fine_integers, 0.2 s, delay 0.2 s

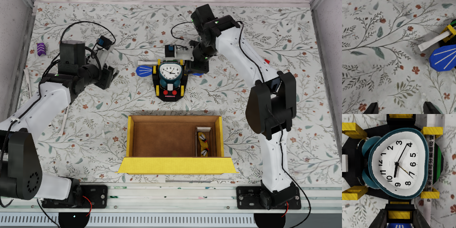R 424 -50 69, 0 38 -93, 100 -1 0, 31. L 403 208 101, 58 -36 -73, -51 -86 2, 47. Camera -6 11 867, 31 -1 -95, 1 -100 1
42425,-5035,6901,-20157,-20003,-3949,3148,40297,20827,10119,26477,-7111,10348,4652

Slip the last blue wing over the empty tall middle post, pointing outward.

42320,-5079,6828,-20181,-19999,-4016,2587,40292,20803,10116,26488,-7096,10349,4696
